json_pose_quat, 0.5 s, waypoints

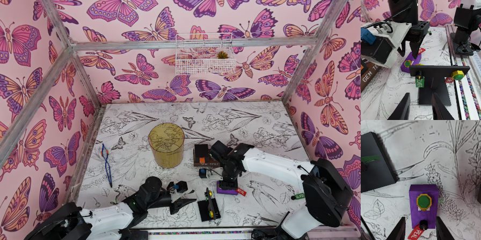R 199 -109 72, 0 6 -100, 99 -12 0, 38. L 136 31 116, 17 -93 -32, -98 -18 0, 29. Camera -117 66 887, 64 0 -77, -2 -100 -2
{"right": {"position": [0.199, -0.109, 0.072], "rotation": [0.021, -0.749, -0.662, -0.021], "gripper": 0.038}, "left": {"position": [0.136, 0.031, 0.116], "rotation": [0.376, 0.623, -0.519, 0.449], "gripper": 0.029}}

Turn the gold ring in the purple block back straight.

{"right": {"position": [0.204, -0.101, 0.046], "rotation": [0.025, -0.748, -0.662, -0.034]}, "left": {"rotation": [0.376, 0.623, -0.519, 0.448], "gripper": 0.030}}
